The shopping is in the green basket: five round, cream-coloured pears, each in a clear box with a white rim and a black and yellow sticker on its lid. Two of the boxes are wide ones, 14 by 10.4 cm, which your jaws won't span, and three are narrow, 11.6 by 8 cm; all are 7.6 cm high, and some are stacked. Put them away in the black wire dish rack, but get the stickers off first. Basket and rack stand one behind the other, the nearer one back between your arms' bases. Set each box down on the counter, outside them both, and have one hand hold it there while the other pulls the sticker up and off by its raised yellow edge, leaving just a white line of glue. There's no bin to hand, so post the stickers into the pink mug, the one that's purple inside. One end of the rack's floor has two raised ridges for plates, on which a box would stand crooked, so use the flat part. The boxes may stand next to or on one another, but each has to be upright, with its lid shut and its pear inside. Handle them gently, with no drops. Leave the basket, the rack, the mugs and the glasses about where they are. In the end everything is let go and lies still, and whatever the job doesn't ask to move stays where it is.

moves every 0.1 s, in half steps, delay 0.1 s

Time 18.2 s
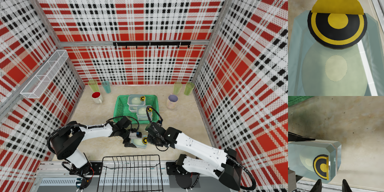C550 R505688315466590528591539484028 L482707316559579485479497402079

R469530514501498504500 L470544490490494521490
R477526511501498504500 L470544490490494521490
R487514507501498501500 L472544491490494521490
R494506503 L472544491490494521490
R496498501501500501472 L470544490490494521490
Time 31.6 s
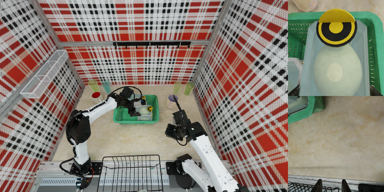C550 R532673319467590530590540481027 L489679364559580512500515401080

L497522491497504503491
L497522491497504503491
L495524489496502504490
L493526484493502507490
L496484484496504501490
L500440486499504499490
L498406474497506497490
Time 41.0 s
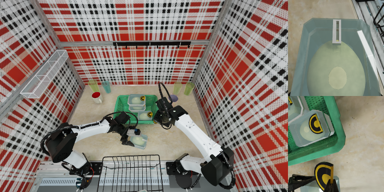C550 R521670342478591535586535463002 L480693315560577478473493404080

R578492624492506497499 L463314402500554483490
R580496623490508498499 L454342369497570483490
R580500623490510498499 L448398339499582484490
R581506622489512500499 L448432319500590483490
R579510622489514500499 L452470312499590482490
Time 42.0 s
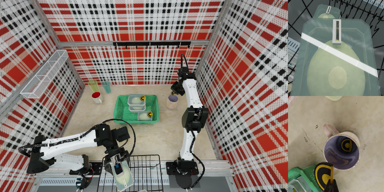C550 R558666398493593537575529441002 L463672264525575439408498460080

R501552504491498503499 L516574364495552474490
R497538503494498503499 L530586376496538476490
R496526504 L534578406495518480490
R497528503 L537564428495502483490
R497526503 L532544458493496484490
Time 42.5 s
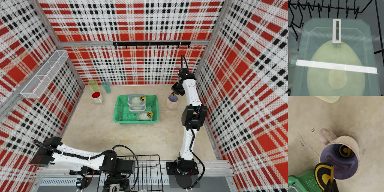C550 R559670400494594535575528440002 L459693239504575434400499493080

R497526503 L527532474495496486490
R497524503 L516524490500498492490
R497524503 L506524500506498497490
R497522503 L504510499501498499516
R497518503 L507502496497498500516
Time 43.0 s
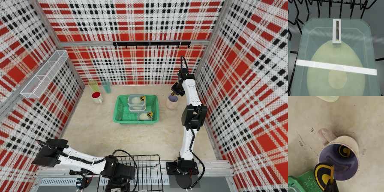C550 R559672400493594534575527440002 L460700237507574433400500491081

R497514503 L506502497497498500512
R496508501 L506500497
L504498496
L503498494
L503498494
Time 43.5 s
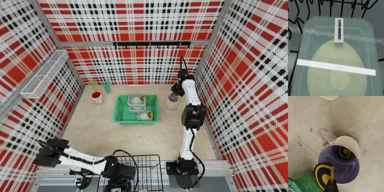C550 R559674400493594533575527440002 L460701237507574433401499490094

L503498494
L503498497
hold
hold
hold
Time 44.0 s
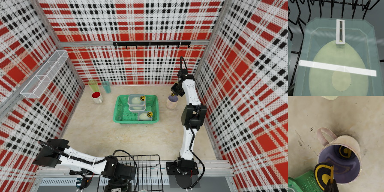C550 R559674400492594533575528440002 L460700236507574433401500489094

hold
R503514506503500500499 L490476501501502504500
R504528513507500502499 L480454502503502511500
R504544513506500500499 L477426511505496514500
R501540513510500499499 L480404519507492513500
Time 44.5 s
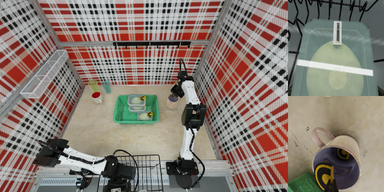C550 R559680400492595531575526439002 L459698236504574433401496490094

R500522511513500499499 L476398559511470523500
R498510507511500500499 L474402597516450534500
R498482510513500499521 L479416634518432541495
R498464510513498499521 L479428648518424541495
R499460504510500499515 L480444658512420541487
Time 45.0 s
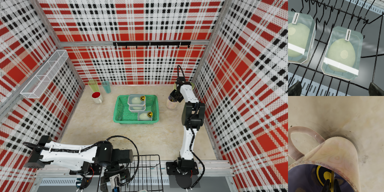C550 R559691399491595529575525438014 L462678251515577438408488463091

R499464490 L482452660509418538490
R497440489503498500500 L485458660505418537487
R495416486 L487462657501418538492
R478396491507492504500 L489468658495418538492
R459392498513488510500 L487468657492420538500
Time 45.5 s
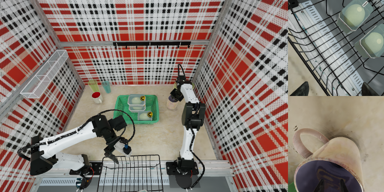C550 R559687400491595530575526439022 L465667285535581453447476419072

R408402486515472521526 L487468657487420535500
R367406478518460530526 L487468654482418534500
R327404467519450534534 L486472653477416531500
R310400459522444537521 L488472651473416529500
R313406453519444540511 L490474654470412524500
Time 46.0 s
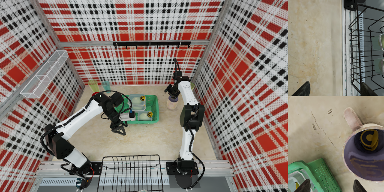C550 R541675399473590533580540455063 L468660321545583467501463407070

R320412452516444540500 L492476655466410519500
R330420459515448538500 L492480658463404511500
R335418465514450537500 L494480661462400504500
R362424475515458533500 L494484658462398495500
R387442484511466526500 L497486658465398489500
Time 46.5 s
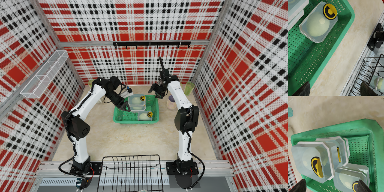C550 R508663393445579526579560485068 L468657357556581482553448433070

R427482487505478517500 L497490650469402488500
R452504494503486511500 L496490646473406487500
R470506492501490507500 L496494623480422488500
R480500494501494504500 L495498607485438490500
R482488495504494504500 L494508575490458496500
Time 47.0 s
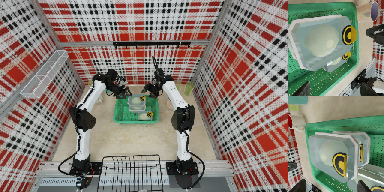C550 R497663392437575521575565494068 L468658384566575501574435481070

R483488494504494504500 L493516551496474499500
R483488494504494504500 L490514527499484501500
R483490494504494504500 L490506518503490503500
R483490494504494504500 L488496517506492503500
R483488494504494504500 L490490515507494504500
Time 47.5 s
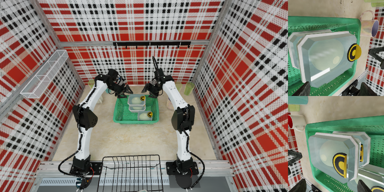C550 R497663392437575521575565494068 L468662390567574504574433495070

R485488495504496504500 L488490514507494504500
R492488497 L487490513507494504500
R496490499 L488492511507496504500
R501490499 L490492510507496504500
R501490499 L494490506506498503500
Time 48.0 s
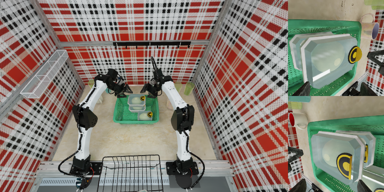C550 R495663391435573520574567496068 L467662391566575506575434496070

R501490499 L499490501
R501490499 L500488500
R501490499 L501492499
R501490499 L501492499
R501490499 L503492497
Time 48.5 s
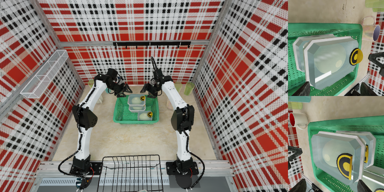C550 R495663391435573520574567496068 L466662392565575508576435496070

R501492499 L501494496
R501494499 L501496496
L501496496
L501496496
L501496496
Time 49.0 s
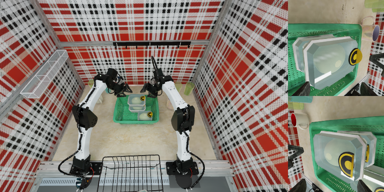C550 R495661391435573521574567497068 L467661392565575509576435495070

L501496496
L500496497
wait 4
R493514507501500501507 L506514506503500497507
R484526515506498503507 L511526514507500496507
R484548515506498503500 L510548516507498496500
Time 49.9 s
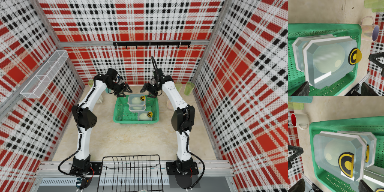C550 R495662391435573521574567497073 L466662392566575509576435495074

R484562512507498502500 L510558519509498497500
R484562507504498501508 L511562514506498497508
R481552507507500502508 L515558513506500497508
R483534508507500502505 L515544510504500499505
R487524507 L514532506
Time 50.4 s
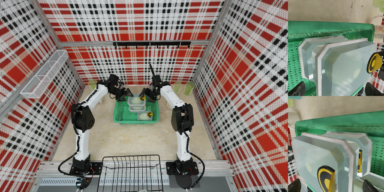C550 R493676391435574518574567495083 L467674392565575508576435497083

R487508507506500500500 L517516503
R487504504 L518510502503500500500
R486498503503500500493 L517502503501500501493
R487496504501500499493 L514498503501500501493
R476486501504496504488 L526486498503504494488
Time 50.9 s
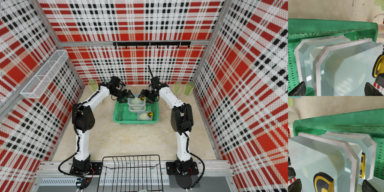C550 R491678391434573518574567496079 L469677391566575508575434496079

R463474499507492510492 L537480492503508489492
R451464492508486514500 L551472484502514484495
R439454489510482521500 L563462478502518479500
R439430489510482521500 L560438478503518477500
R441408488510482521500 L560416481506516477500
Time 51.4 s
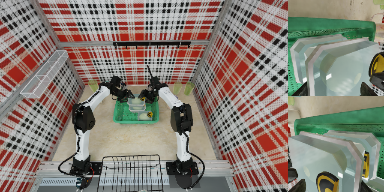C550 R490677390434573518574568497069 L470676391566575508575434496070

R441392476512484521500 L560402470507516476500
R441392465514484523500 L560402459509514478500
R445406423512482524500 L561412419507512476500
R450406387514482523500 L560412384509512478500
R456414356512482521500 L560418355509510478500
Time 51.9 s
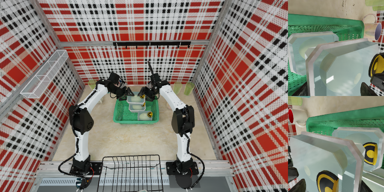C550 R490667385433572519573568498069 L470666386567574510574433496070

R460418358515484521500 L562420357512508478500
R461430368515486521500 L562432368513506476500
R463444375514486520500 L560442375513504476500
R461458382515488521500 L560454384515502475500
R462466386517488523500 L561460388516500473500
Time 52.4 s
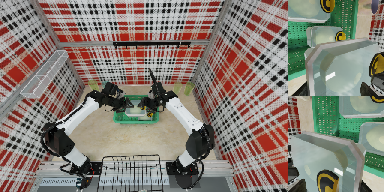C550 R491659354432572517573569500069 L471658354566574511575434497070

R459486395519490526500 L567478396518500469500
R456500406521490527500 L569490408518500466500
R453524426522492529500 L572514425518500464500
R449536441521492530500 L577524439519500459500
R447546459522494531500 L580534456521502458500
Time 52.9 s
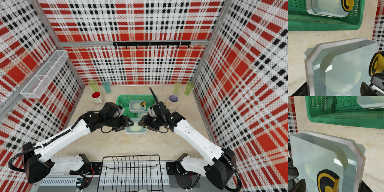C550 R493669327431571515572569503069 L473667326566574512575434498070

R444548471522494534500 L581534466519502456500
R444536488523494536500 L581522483519504456500
R442522500523494536500 L579508496519504456500
R440498516523494533500 L575488511521504458500
R443486522522494531500 L572478517518506461500
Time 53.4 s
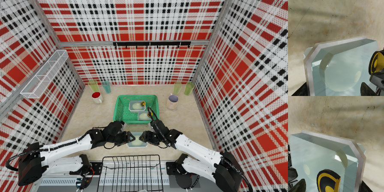C550 R494692315432572513573569503069 L474690314565575511575434499070

R459494515512494521500 L554492512510506473500
R473508504504494510500 L535510502503504486500
R472498505504494510500 L535498502503504486500
R470490507505494511500 L537490503503504486500
R472484508507496513500 L535482508505504485500
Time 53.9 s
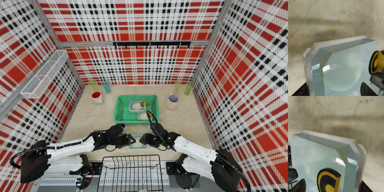C550 R494698314433573513574568502069 L474696313565575510576434500070

R472484508507496513500 L537480509506504483500
R470482509507494513500 L537480509506504483500
R472482511508494514500 L537480509506504483500
R472482511508494514500 L537476509506504483500
R472476511510496516500 L535472511507504482500
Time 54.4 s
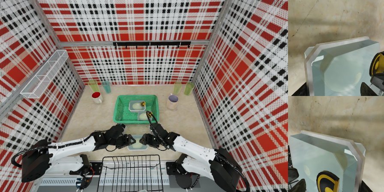C550 R494699314433573512574567501069 L474697313564576510576435501070

R472474511510496516500 L535470511509504480500
R473474512510496516500 L535470511510504482500
R473474512510496516500 L535470511510504482500
R497486514508500506511 L512482516510500490511
R524498516509504497511 L493494521510494499511
R534502512506504494518 L498502521510494499514
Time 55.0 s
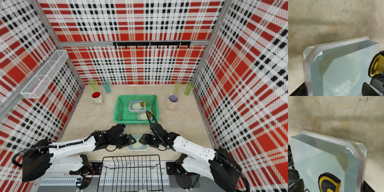C550 R493698314432572512573568502077 L475697313565575510576434500077

R542506506502504490513 L500514520508492500508
R542500498496504484506 L501526513506494503505
R543490492492506480500 L498538510503494506500
R547478494495508472500 L468568492495494524500
R554470498499512465500 L435592479487492538500
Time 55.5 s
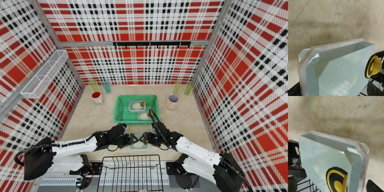C550 R496694315431571514572569504092 L477698314568573511573432498088

R569474494502514448460 L389622460476492562500
R586482489504514432460 L350646442469490580500
R574490487505512434460 L355636445470490576500
R564498491504510441475 L359632447472490574500
R548524492499510453485 L359628447473492573500
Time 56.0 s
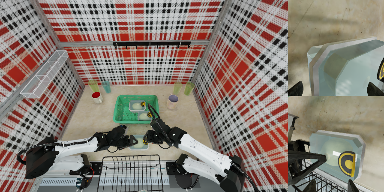C550 R499681314445581520583555506037 L476701313565575510575434500088

R537536495498508463500 L359628447472492574500
R535534499499510473500 L359628447473492573500
R534526503499510479500 L359628447472492574500
R537520506500510480500 L359628447473492573500
R535520505500510480500 L359628447473492573500
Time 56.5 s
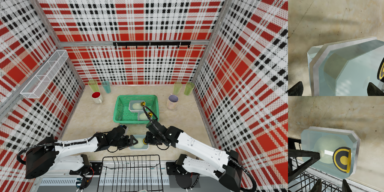C550 R500683312453586519588547507028 L476701313565575510575434500089

R535520505500510480500 L359628447473492573500
R535520505499508482500 L359628447472492574500
R531518503497506483500 L359630447472492574500
R524514502499506487500 L359628447473492573500
R516510499499504490500 L359626447473492573500
